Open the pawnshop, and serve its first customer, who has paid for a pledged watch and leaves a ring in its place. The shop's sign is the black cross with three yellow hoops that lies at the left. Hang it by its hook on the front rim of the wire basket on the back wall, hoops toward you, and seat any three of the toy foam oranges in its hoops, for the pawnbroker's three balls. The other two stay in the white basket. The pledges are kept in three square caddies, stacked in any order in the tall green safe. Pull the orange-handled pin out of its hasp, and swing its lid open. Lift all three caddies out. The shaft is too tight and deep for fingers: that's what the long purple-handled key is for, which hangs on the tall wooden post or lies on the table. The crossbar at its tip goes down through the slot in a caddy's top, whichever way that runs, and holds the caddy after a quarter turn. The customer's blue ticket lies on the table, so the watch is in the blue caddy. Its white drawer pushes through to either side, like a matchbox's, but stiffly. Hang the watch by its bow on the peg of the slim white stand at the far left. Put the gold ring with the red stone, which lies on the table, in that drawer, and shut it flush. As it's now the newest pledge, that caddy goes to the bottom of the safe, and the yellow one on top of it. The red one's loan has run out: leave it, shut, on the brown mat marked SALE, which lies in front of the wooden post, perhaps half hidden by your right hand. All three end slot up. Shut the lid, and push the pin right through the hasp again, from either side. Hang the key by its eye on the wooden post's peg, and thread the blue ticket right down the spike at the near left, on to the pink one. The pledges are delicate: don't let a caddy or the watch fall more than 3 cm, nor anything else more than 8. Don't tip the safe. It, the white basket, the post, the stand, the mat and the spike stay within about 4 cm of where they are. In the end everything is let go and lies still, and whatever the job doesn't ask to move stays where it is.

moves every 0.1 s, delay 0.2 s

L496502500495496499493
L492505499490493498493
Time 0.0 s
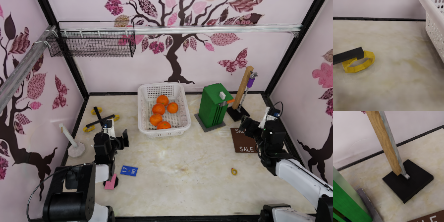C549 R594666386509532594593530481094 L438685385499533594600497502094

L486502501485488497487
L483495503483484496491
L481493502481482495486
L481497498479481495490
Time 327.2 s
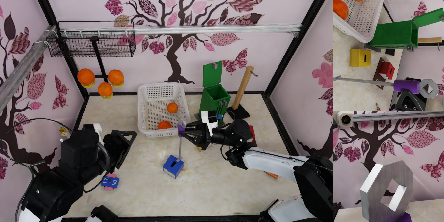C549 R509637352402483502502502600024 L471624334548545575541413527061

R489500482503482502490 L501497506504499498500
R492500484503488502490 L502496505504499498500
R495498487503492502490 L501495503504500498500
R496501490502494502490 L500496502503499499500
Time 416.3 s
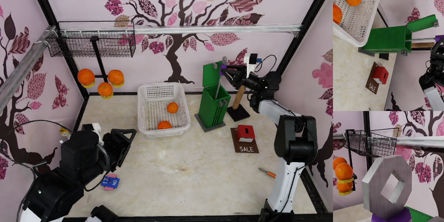C549 R559619424412478542543501590024 L471623335547542578538411525061

R513440499497510501490
R523464500496518502490
R532489502495525502490
R537500504497529502490
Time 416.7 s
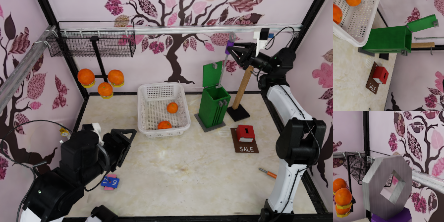C549 R561595422414476546547498588024 L471623335547542578538411525061

R538507505497530501490
R539508505498530501490
R539506503500531500490
R540504501501531500490
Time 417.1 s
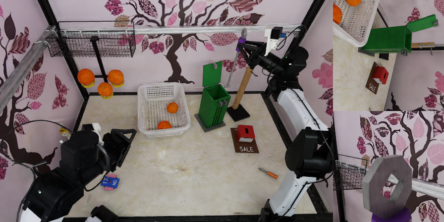C549 R572595422430477567569502572024 L471623335547542578538411525061

R540503499501531500490
R541503498502531500490
R538510498502531500490
R536516497503531499490
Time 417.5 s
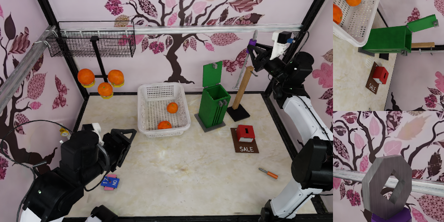C549 R582596421452478585587503550024 L471623335547542578538411525061

R534524497503531499490
R532526496504531499490
R529524495506530499490
R527521493507529499490
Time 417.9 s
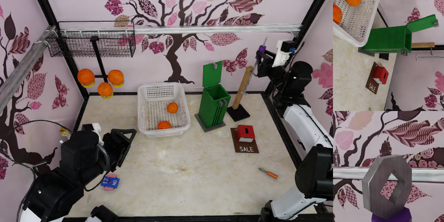C549 R594606421480482596598504521024 L471623335547542578538411525061

R527518491508529498490
R528517489509530498490
R527518489509530498490
R526521490509529499490
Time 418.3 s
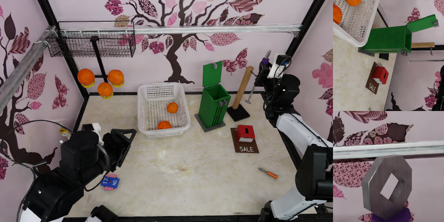C549 R602619421507483598600502493024 L471623335547542578538411525061

R519516494508521499490
R512526499506515499490
R505532501506510499490
R499537503506507499490
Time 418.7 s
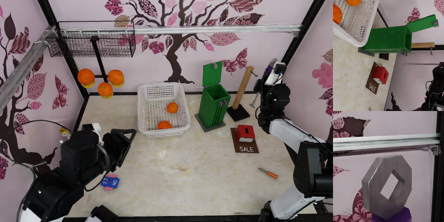C549 R609626419530479593595502470024 L471623335547542578538411525061

R494539506504504500490
R491532506504501500490
R491522504505500499490
R491516503506499499490
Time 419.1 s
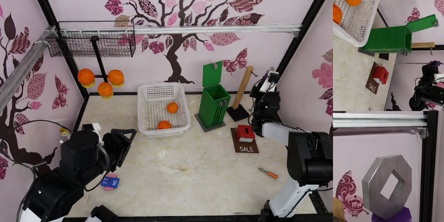C549 R610639422536480591593501463024 L471623335547542578538411525061

R490515504505499499490
R489514505503498499490
R488511505502498499490
R489507505503498499490
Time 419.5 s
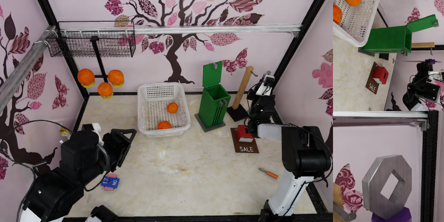C549 R609644424537479591593502463024 L471623335547542578538411525061

R489505505503498499490
R489504506503498499490
R489503506504498500490
R489500506504498500490
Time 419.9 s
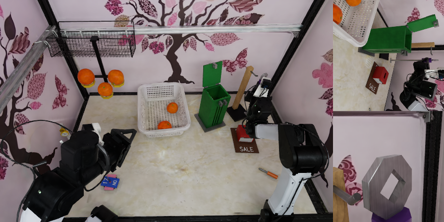C549 R608648426537481591593501463024 L471623335547542578538411525061

R490499504504498500490
R491497502504498500490
R492497501504499499490
R492497501504498499490
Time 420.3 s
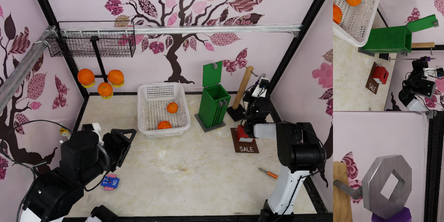C549 R608649427536481591593501463024 L471623335547542578538411525061

R491497501504498499490
R493497501503498500490
R495497500
R498497500
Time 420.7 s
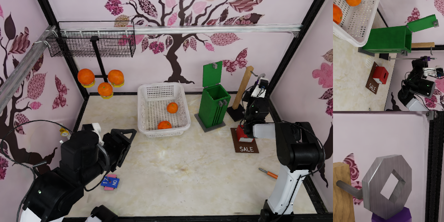C549 R606649427536479591593501463024 L471623335547542578538411525061

hold
hold
hold
R500502501
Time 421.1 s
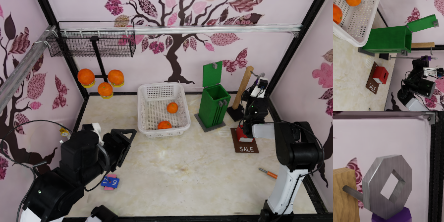C549 R606648427536477590593502464024 L471623335547542578538411525061

R500502500
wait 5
R498505504499501500490
R497508508499503499490
R495509512
R495509512
R497505511
R498503510
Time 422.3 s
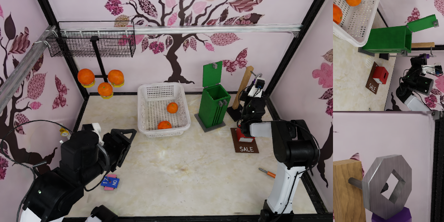C549 R604651431535478591593501464024 L471623335547542578538411525061

R499501506
R499501505
R499500505
R499499507
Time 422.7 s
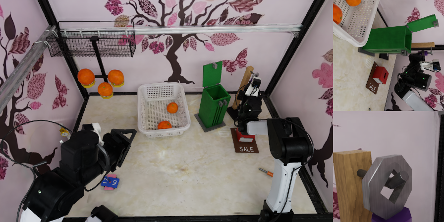C549 R603653433536478591593501463024 L471623335547542578538411525061

R499500505
R499503504
R499505504
R500504503
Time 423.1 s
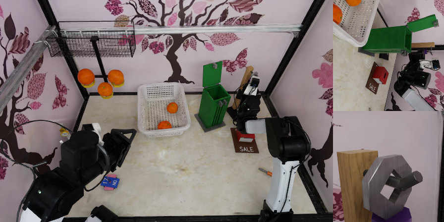C549 R602653435536478591593501463024 L471623335547542578538411525061

R500503502
hold
hold
hold
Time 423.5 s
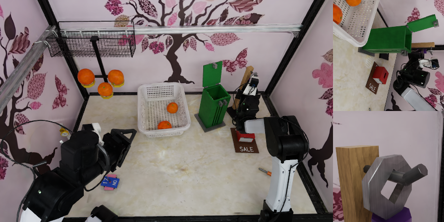C549 R602654436537477590593501462024 L471623335547542578538411525061

hold
R500501500499500500514
R500502500499500500513
R500501500499500500511
hold
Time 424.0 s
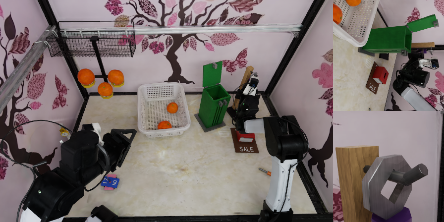C549 R602654436537477590592501462035 L471623335547542578538411525061

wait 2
R497501491
R494500483
R490491471
R487475462
R478456465503495500500
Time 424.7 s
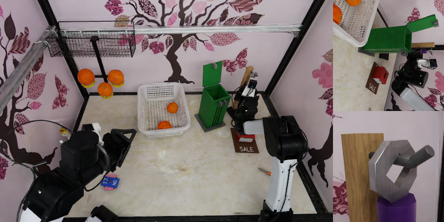C549 R600659434536481591593499463036 L471623335547542578538411525061

R470450472502489500500
R463462485498482500507
R458479495494476499507
R456493502491473498505
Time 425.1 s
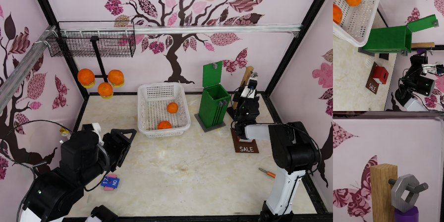C549 R592643425530477593595501470038 L471623335547542578538411525061

R453498504490471499500
R451492501492471500500
R451482497494471502500
R464480495497478503500
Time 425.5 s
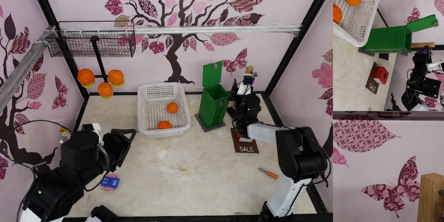C549 R580643426505486599600496494043 L471623335547542578538411525061

R469481492497480503500
R473484491497482503500
R474485490497483503500
R477483490498485503500
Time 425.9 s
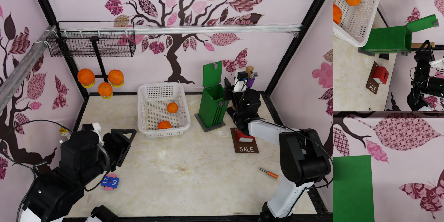C549 R570641426486490599599497514043 L471623335547542578538411525061

R480481490499487503500
R484480491500489503500
R487480491500491503500
R488479491501492503500
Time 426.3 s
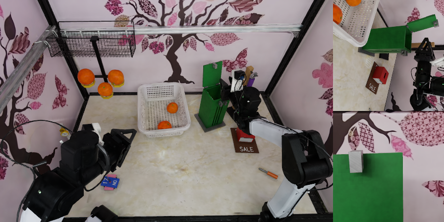C549 R564640425474494596597498526043 L471623335547542578538411525061

R489479490501492503500
R489478490501493503500
R492479491502494503500
R494480492502496503500
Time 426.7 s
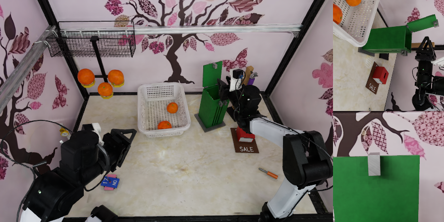C549 R561639424469496595595499531043 L471623335547542578538411525061

R497482493502497503500
R498482493502498503500
R499481493503498503500
R499481494503498503500
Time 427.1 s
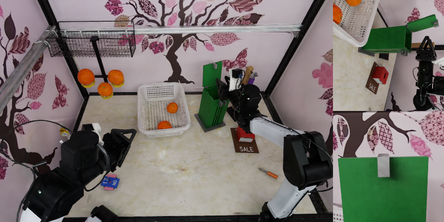C549 R560639424467496594594499533043 L471623335547542578538411525061

R499482494503498503500
R499488497502499502500
R500497499
R500503501
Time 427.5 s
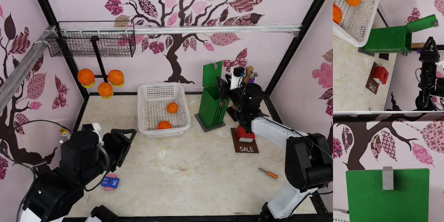C549 R560633422465492593594501535043 L471623335547542578538411525061

R500504501
R500504501
R500504501
R500504501
R500504501
R500504501
R500504501
R500504501
R497503510
R494503518
R491503526
R491505527
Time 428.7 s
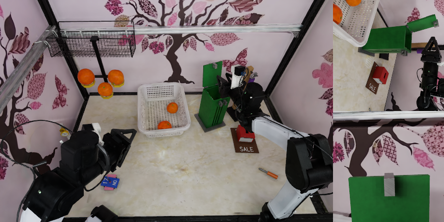C549 R559632424465492593594501535043 L471623335547542578538411525061

R492506524
R495505516
R496504514
R497504513
